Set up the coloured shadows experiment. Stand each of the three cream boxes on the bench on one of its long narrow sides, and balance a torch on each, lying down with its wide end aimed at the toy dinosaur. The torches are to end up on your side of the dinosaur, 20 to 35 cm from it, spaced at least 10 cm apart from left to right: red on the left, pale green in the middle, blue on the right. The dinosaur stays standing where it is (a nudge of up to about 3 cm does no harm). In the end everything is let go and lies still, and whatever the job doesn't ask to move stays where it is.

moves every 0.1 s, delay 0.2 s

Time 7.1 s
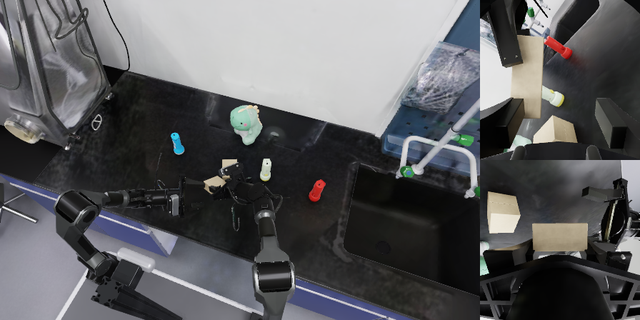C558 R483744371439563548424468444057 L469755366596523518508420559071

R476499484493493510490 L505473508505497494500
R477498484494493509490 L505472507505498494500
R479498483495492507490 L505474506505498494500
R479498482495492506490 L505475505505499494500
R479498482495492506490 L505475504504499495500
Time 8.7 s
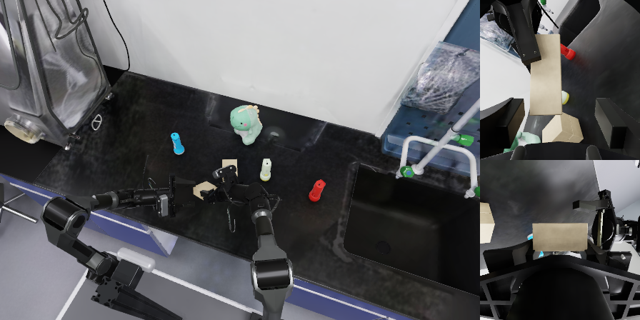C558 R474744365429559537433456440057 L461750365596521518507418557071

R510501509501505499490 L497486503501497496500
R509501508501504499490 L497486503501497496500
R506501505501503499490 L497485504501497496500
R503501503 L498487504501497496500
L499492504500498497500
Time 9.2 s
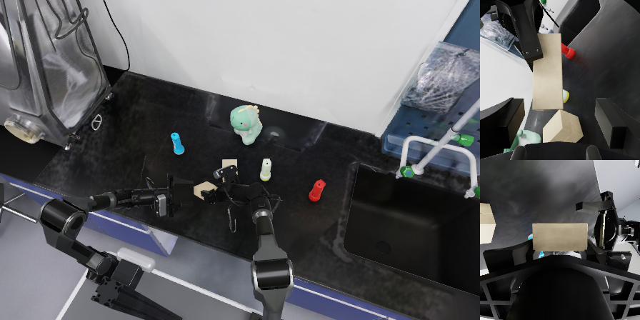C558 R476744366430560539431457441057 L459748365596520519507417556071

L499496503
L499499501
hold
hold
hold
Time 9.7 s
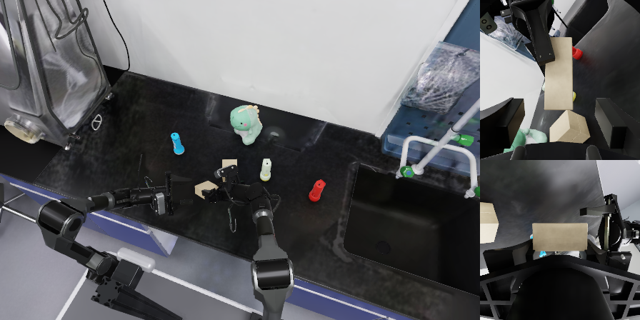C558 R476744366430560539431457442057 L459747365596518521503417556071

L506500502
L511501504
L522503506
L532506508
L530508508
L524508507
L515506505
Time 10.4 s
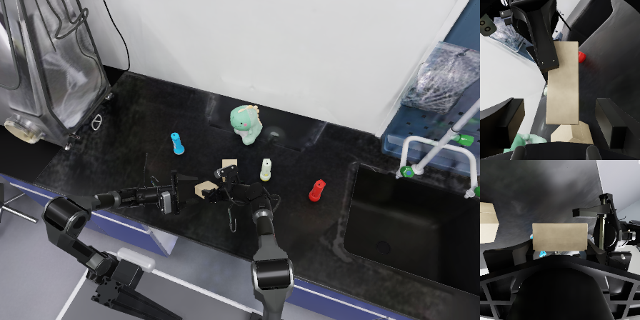C558 R476744366430560539431457442057 L467747367597516520502418557071

L509504503
L505502502
L504502501
L504502501
L503502501
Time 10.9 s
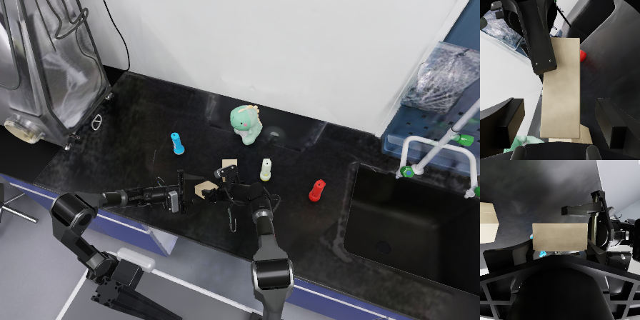C558 R476744366430560539431457442057 L470748368596517521502418557071

L501501500
hold
hold
hold
L501500500500500500460
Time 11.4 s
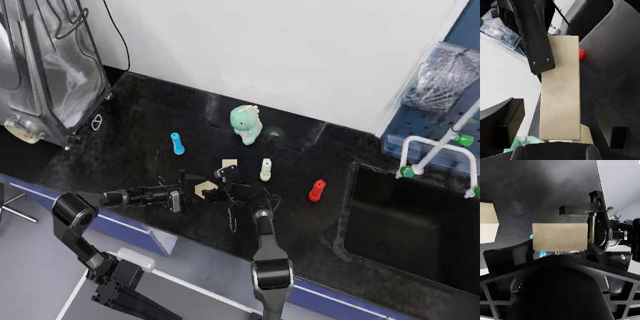C558 R476744366430560539431457442057 L470749368596518521503417556071

L501500500500500500460
L501500500500500500465
L501500500500500500484
L501499501500500500492
L501499501500500500492
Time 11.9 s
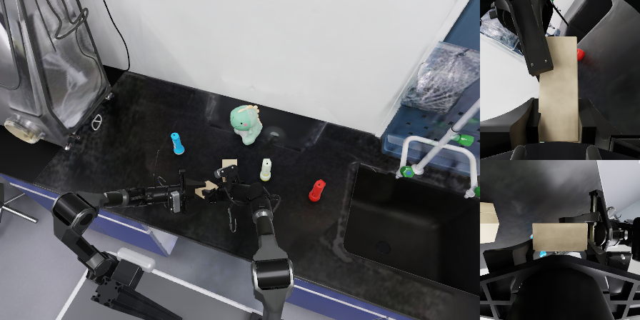C558 R476744367430560539431457442057 L471749368596518521504417556029

R500499499500500500531 L501499501500500499492
R501499499500500500531
R507494496500500501519
R513489493
R528481487501502497500 L496501507499494502490
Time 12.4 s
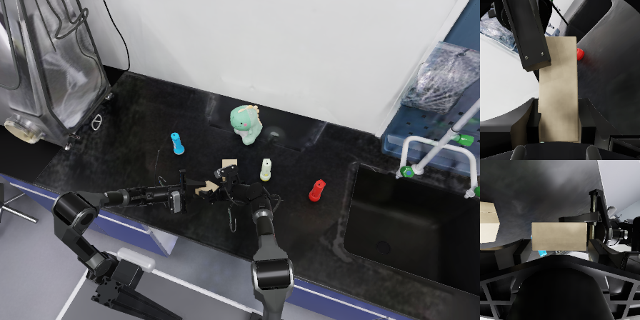C558 R476744367430560540430457442085 L471749368596519521504417556029

R541475481502503492500 L493504515498488505490
R557478483509510480485 L484512531494476511490
R569484488514516469485 L476517543490467516490
R581487495521521461493 L470522550483462517490
R590486502526524457500 L467523552479460517490
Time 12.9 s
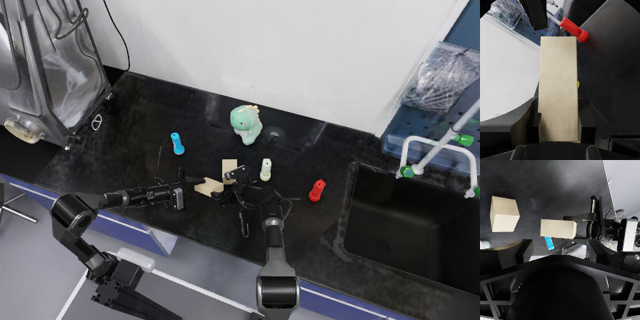C558 R492735360445567550421476444072 L467753377587530540499421561029

R596483505529523457500 L467521550473462513490
R598479507531520457500 L468521546470465510490
R597475507531516458500 L470524543465467506490
R595470507531512458500 L468525541463468503490
R589468507528506460500 L469525537460473498490
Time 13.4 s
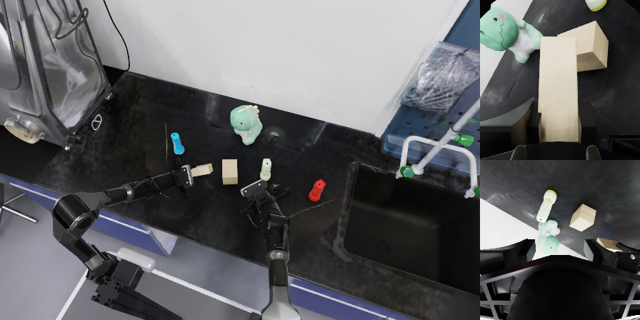C558 R524732357496564577412534467071 L457761396553559560475443578029

R583466506525501462500 L471523534459475494490
R561471506519497469500 L476522526466483492490
R541477506514493477500 L481522517473488492490
R516487508508491486500 L487519506484495496490
R501494509505492493500 L492514498492500499490
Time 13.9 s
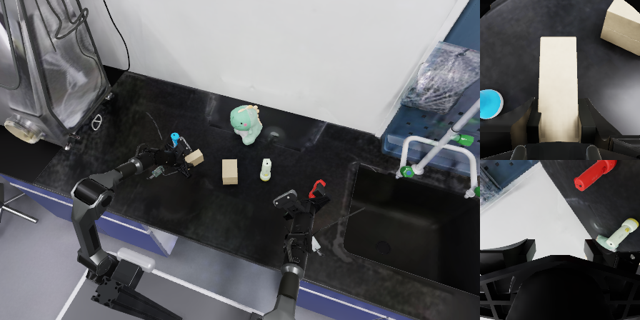C558 R562722356532532589438578494071 L447773414539584538438494578029

R494497510503493496500 L494505494497503501490
R493499509503493497500 L496498493499504502490
R494499509503494497500 L496495493499503502490
R494499509503494497500 L495495493499503502490
R494498507502495498500 L495495493499503502490
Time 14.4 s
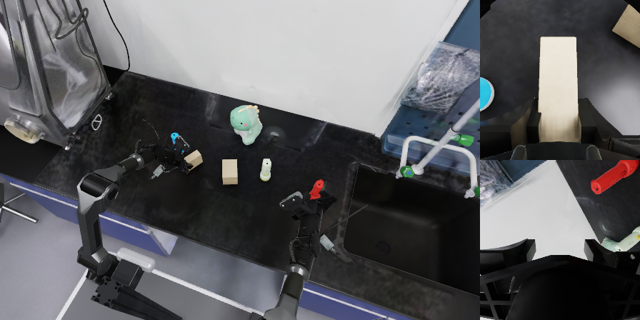C558 R564721356531529591441581495071 L446778415540585533436500577029

R496497504502496499500 L495495493499503502490
R498497502 L495496493499502502490
R499497502 L496496494
L496497497
L497499498
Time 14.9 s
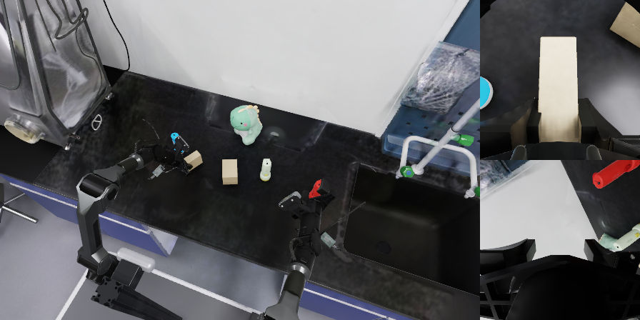C558 R563721358526526593444582493071 L446777414540586532438500578029

L498500499
hold
hold
hold
hold
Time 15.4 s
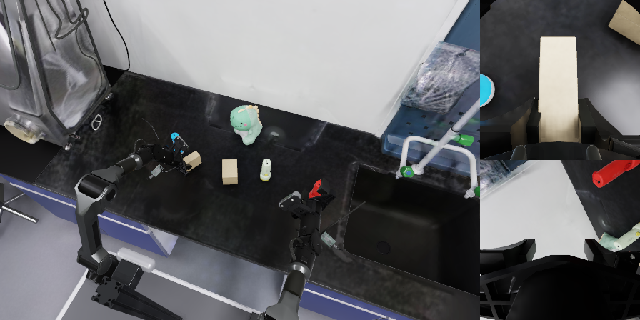C558 R563721358526526593443582493071 L445777413540586532438499579029

hold
L500503500
L500506499
L500507500
L500507501
L501508502
L501508503
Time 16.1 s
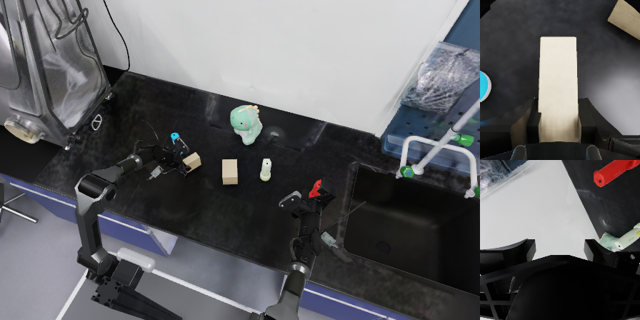C558 R563721358526526593443582493071 L444778412539587531439499579029

L501509503
L501510503
L501511503
L501512503
L501513503
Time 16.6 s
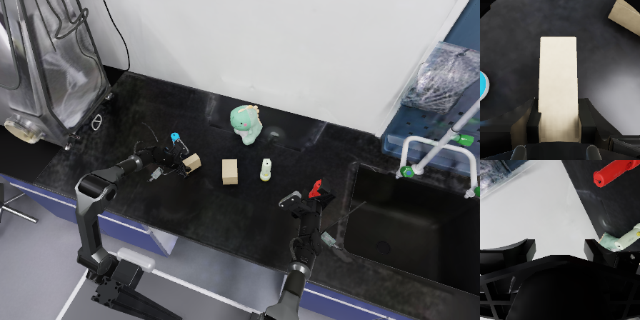C558 R563721358527526593443582493071 L444780412539586531439499579029

L501511503
L501512503
L501513503
L501512503
L500500500500500500490
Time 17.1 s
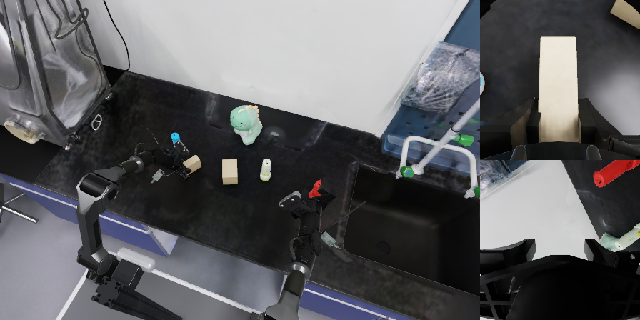C558 R563721358527526593443582493071 L444782412540586532439499579029

L500500500
hold
hold
L500501500500500500540
L500501500500500500540
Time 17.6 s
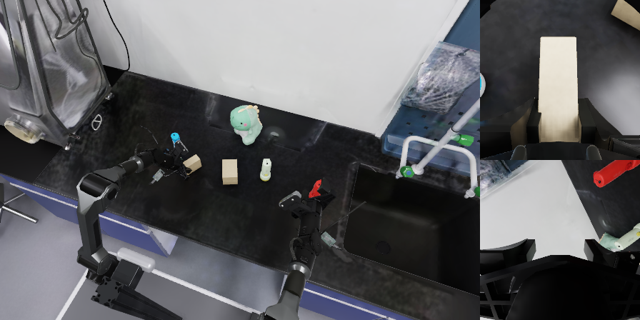C558 R563721358527526593443582493071 L444782412540586532439499579029

L500501499500500500530
L500500499500500500510
L498493498
L496485496
L491470491
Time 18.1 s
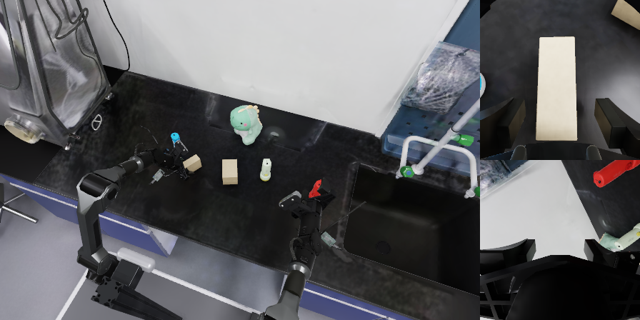C558 R563721358527526593443582493071 L444782412540586532439499579069

L487459488
L496460481497498501517
L506467476495496503517
L523479473494492505508
L537486471495489507500
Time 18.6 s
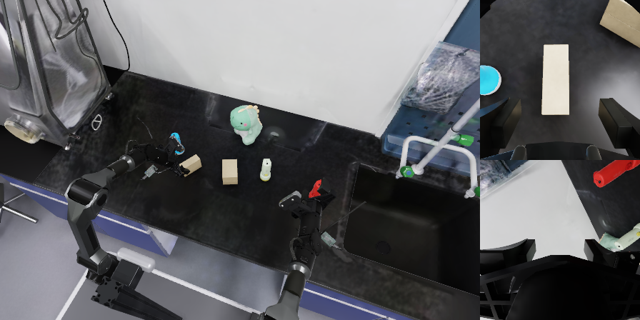C558 R563721358527526593443582493071 L441768407538587531437499578085

L544491473498486507500
L544494476500484507500
L542498482504481507500
L540502485506480506500
L538505489510478505500
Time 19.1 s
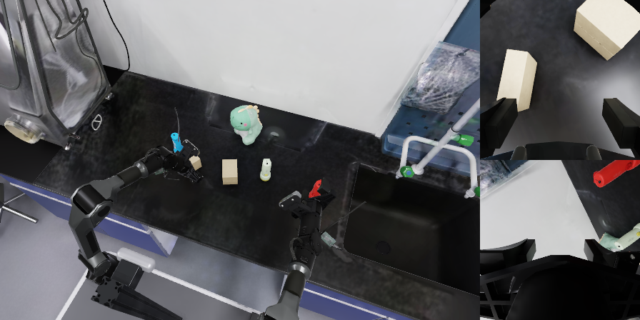C558 R563721358527526593443582493071 L456763396525591533426496567085

L538505492513477503500
L537506496517476501500
L535506500520476499500
L534507504524476495500
L533506507527476493500
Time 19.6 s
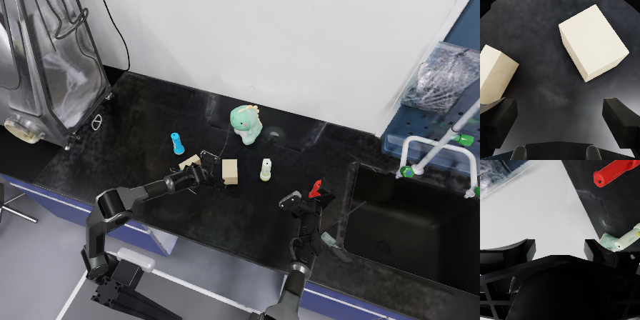C558 R563721358527526593443582493071 L475766390507585552408486535085

L532505510529477489500
L530504513531478487500
L522499513527484488500
L515494511523488491500
L506488510517494496500
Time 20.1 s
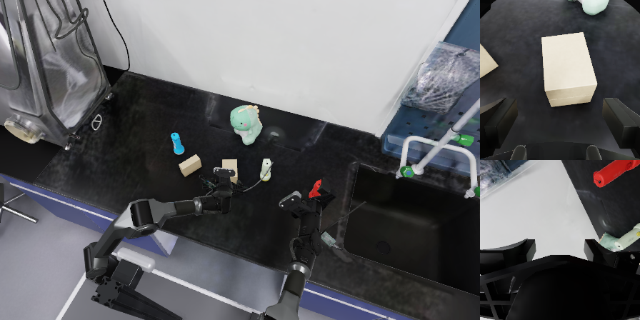C558 R563721358527526593443582493071 L490774390500565576400498502085

L500483509513496500500
L496481508511498503500
L495481507510499504500
L494482507509499505500
L494482506509499505500
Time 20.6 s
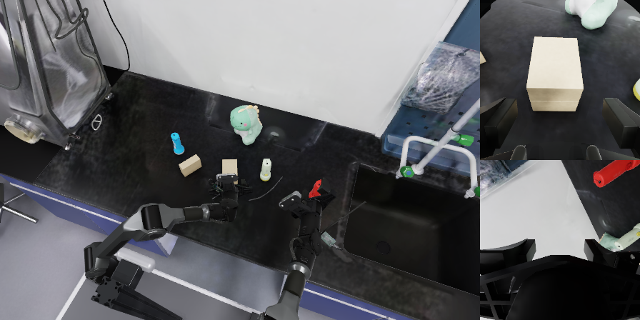C558 R563721358527526593443582493071 L493775391501559580400505497085

L495484505508499504500
L498488504506500503500
L500492503504500501500
L500495502
L500498501
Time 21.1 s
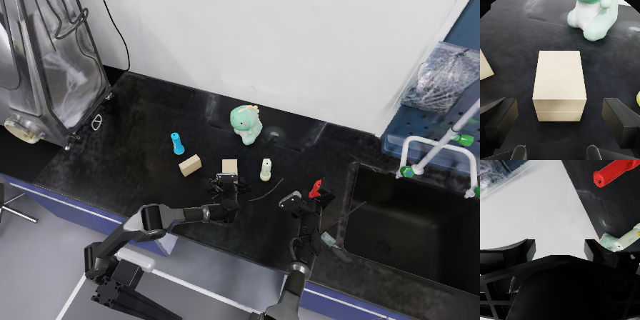C558 R563721358527526593443582493071 L492772393498553584400501497085

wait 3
L500503505
L500506509
L499511519
L499516526
L498518530
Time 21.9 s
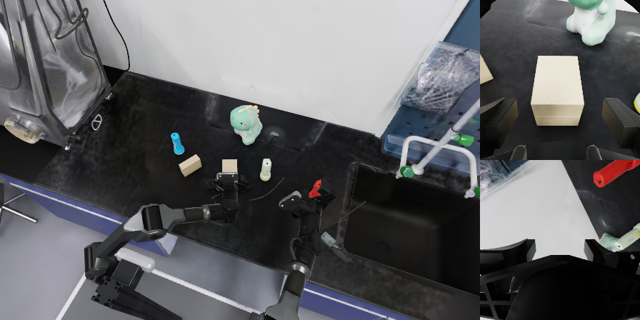C558 R563721358527526593443582493071 L492772394498552585400502496085

L499517529
L500513522
L502509517
L502505510499503500463
L503502506499503500463
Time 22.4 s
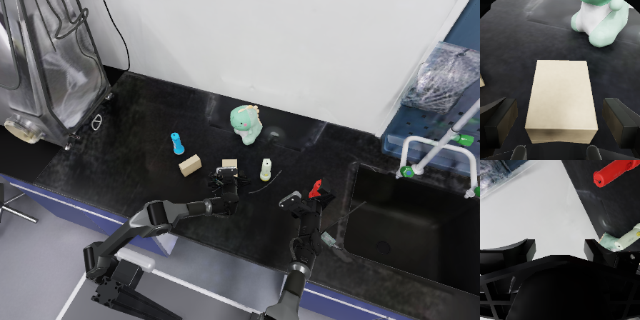C558 R563721358527526593443582493071 L491777403496552585400501495085

L502501504499502500477
L502501504499502500492
L502501504499501500492
L501501504499501499492
L501501503
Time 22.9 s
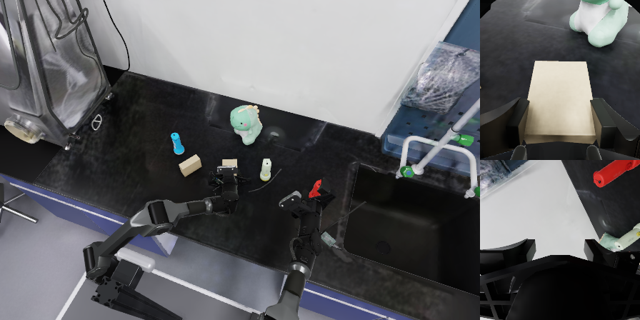C558 R563721358527526593443582493071 L491778404497552585400501496056

L500502502
L500493498
L500484495
L502468493500505500490
L505453491500510500490
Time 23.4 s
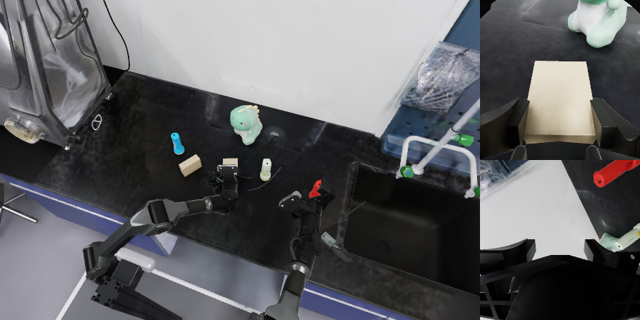C558 R563721358527526593443582493071 L491778405498553585400501497056

L513454481499525500490
L521462470498538499490
L529473460498548496490
L532478456498552493490
R493505502499495495500 L533478456497553489490
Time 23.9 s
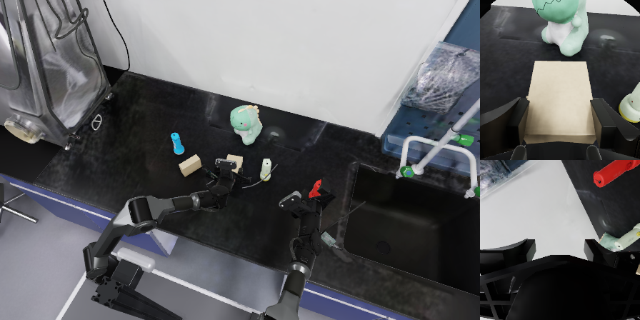C558 R563721358527526593443582493071 L495763399522555580403502525056

R485509504498490490500 L532477456496552487490
R467518508496478480500 L531476460496550484490
R452527510495467473500 L529475462495548481490
R441533511495459470500 L525475467493546480490
R436535511496455471500 L521474473491544479490
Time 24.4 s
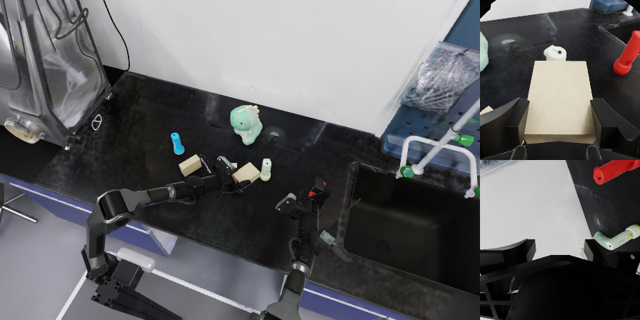C558 R555725360513526596462590481071 L507754384579548538450514585056

R438535509498454474500 L515478481491535481490
R441533509499453477500 L509480486491527484490
R452526513501462483500 L507482489491515487490
R460521517502471488500 L507481490492508489490
R470516523502485495500 L507481492492503490490
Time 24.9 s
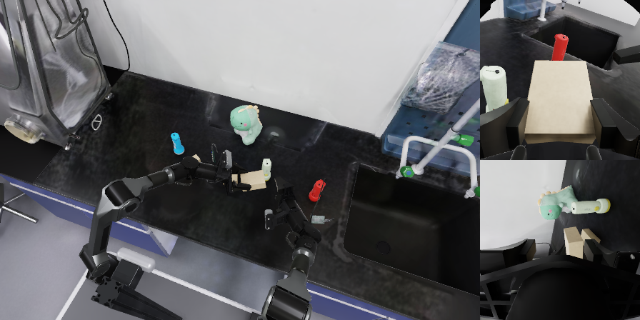C558 R532738365465534587511594468071 L510751379593538498493522597056

R476512527502495499500 L508480493492501490490
R484507524 L508480495491500490490
R492503520501504502500 L508481495491500491490
R500498513501505502500 L507482496492499491490
R504495508501505502500 L506485499493498493490
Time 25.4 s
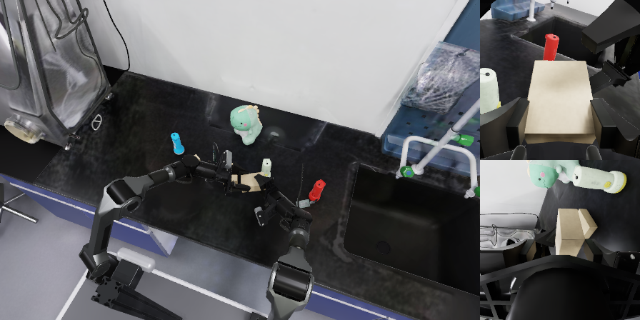C558 R519747373448538577527592473071 L511751378593536493499522597056

R505493505502505502500 L504488500494498494490
R505493504502505502500 L503492501495499496490
R505493503501505502500 L502495500497499498490
R505494503501504502500 L501498500
R504495502501503502500
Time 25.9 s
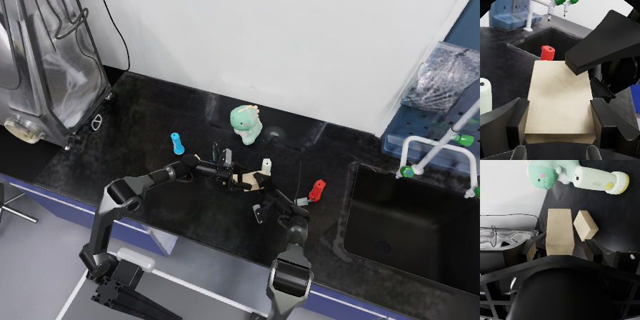C558 R518748375449537578526593473071 L512747378595530492500528596056

R502495500
R501496500
R500498499
hold
hold
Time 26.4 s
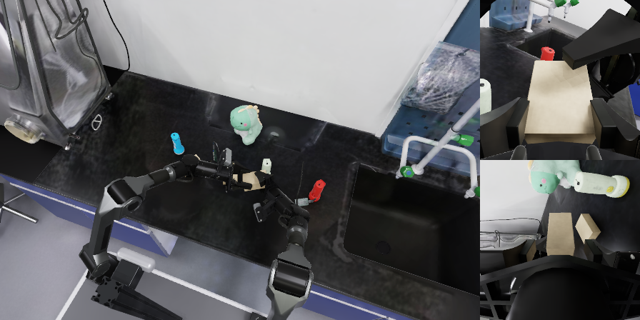C558 R519746376451536579524593473071 L512747378595529492500529596056

hold
hold
hold
R500500500500500500460
R500500500500500500460
R500500500500500500465
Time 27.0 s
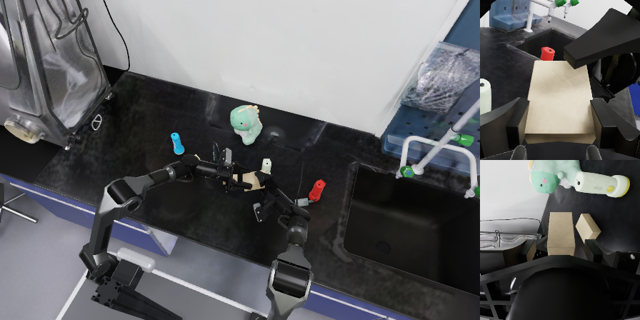C558 R519746376451536580524593473056 L512747378595529492500529596056

R500500501500500500484
R499498501500500500492
R498498501501500500492
R499498502501500500492 L499500500500500500531
L499500500500500500531
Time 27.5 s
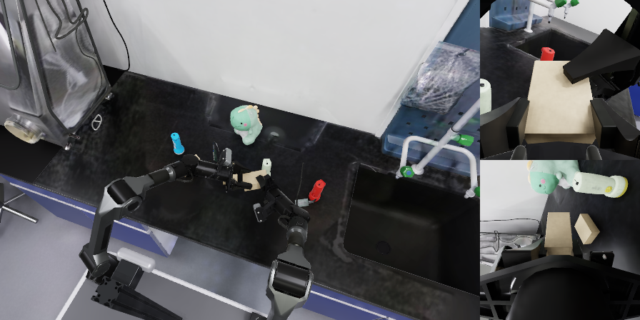C558 R519747376452536580524593472029 L512747378595529492499529596056

L491498501500500500520
L484496502
R498502501498505503490 L470493505500497501500
R497504501495510506490 L459491507500494501500
R496513502489521513490 L457499513499482506500
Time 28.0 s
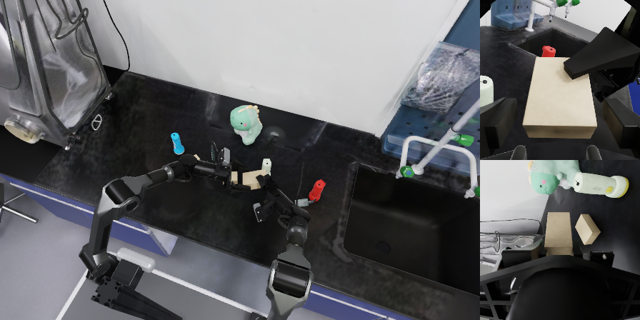C558 R519746377452536580523593472029 L508746379595530493497530595085

R496521502483530519490 L460510519498471510500
R499526503479536523490 L462522527497460515500
R503528503477538524490 L462530529497456518500
R505527504477538525490 L461534529498455521500
R507525504477537525490 L459535529498455523500
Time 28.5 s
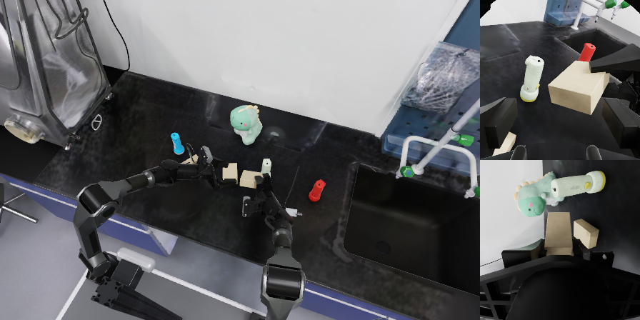C558 R517754378477546586485586451029 L491748387585543531455528585085

R508522507478536526490 L458534529497455524500
R508523508478535526490 L456533529496456525500
R509523508478533527490 L457531529496456525500
R508523507478531528490 L457532528495457527500
R508521507479528529490 L464526521496466524500
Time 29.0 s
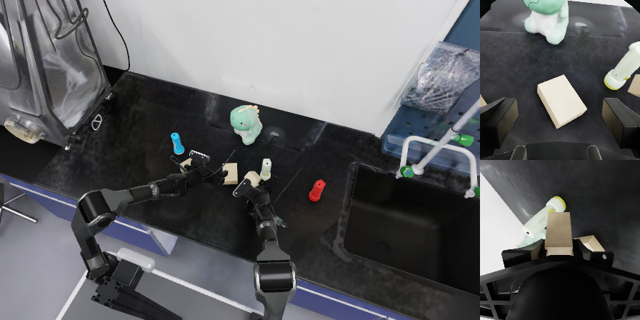C558 R520763380501569573427550453029 L475759398535565567407514535085

R512520507480527529490 L470519515498475520500
R513521506484522525490 L480510511501487515500
R511522505487517520490 L487503509504496512500
R509520502492510510490 L491499509506500510500
R508517500496504503490 L493498509507502509500
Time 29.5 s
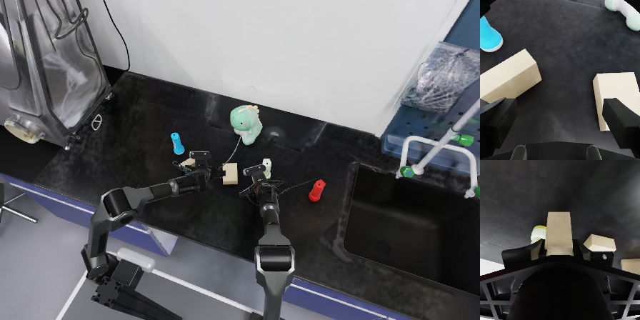C558 R521772383491585553402503479029 L467767401499576565400500499085

R508509499 L493498510507502509500
R509503500500499497490 L493498510507502509500
R510500500501499496490 L494497509506502509500
R510500500501499496490 L495495508506502507500
R510500500501498496490 L497494507505502505500
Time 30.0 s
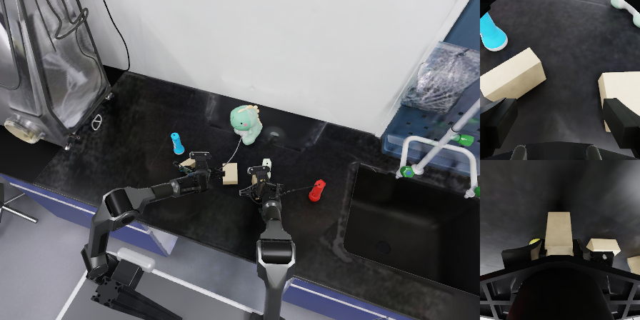C558 R520777383488586550401496484029 L465768401496575566400496499085

R510500499500498496490 L498495505504502503500
R508500499500499496490 L499497503
R505500499500499497490
R503500499
hold
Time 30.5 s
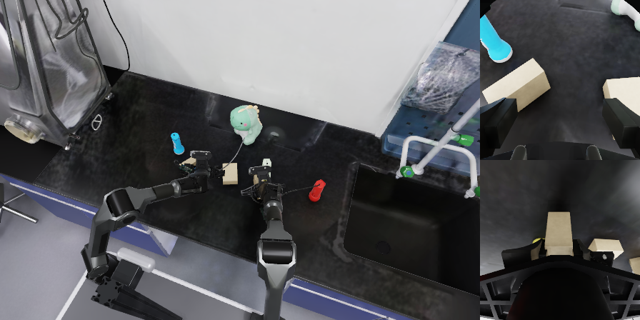C558 R522777384490586550402499482029 L465766403495572570400492501085

hold
hold
hold
hold
R500502500
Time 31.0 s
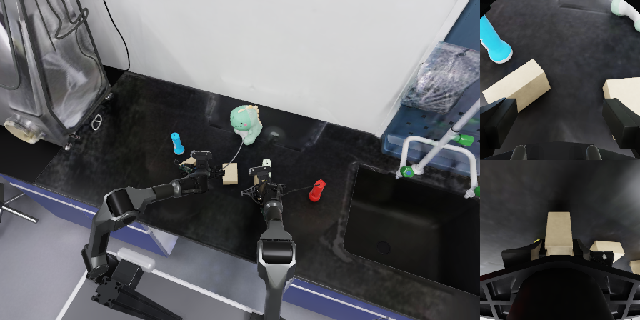C558 R522777383490586550402499482029 L465766403495572570400492501085

R500505499
R500505499
R500506499
R499508500
R499507500
R499509500
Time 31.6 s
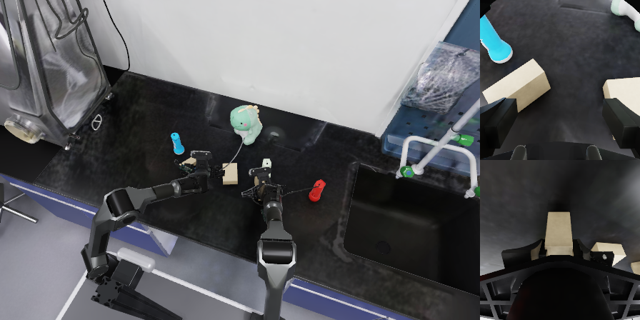C558 R523778383491586550402500483029 L465766403495572570400492501085

R499511499
R499510499
R499511499
R498511499
R498509500
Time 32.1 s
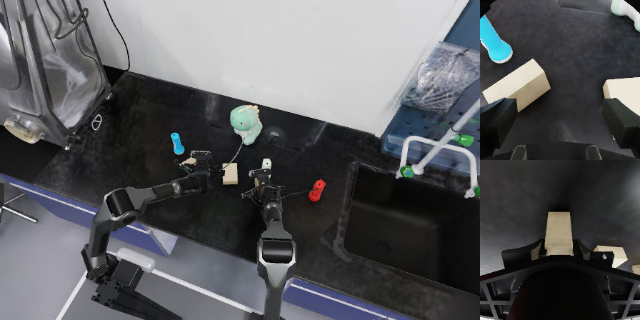C558 R523780383491586551402500482029 L465766403495572570400492501085

R498510500
R498511500
R498510500
R498509499
R498509498
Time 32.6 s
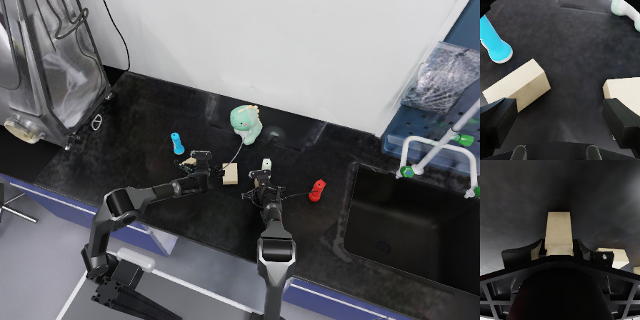C558 R523782383491585551402500483029 L465766403495572570400492501085

R498509497
R498510497
R500500500500500500490
hold
hold
hold
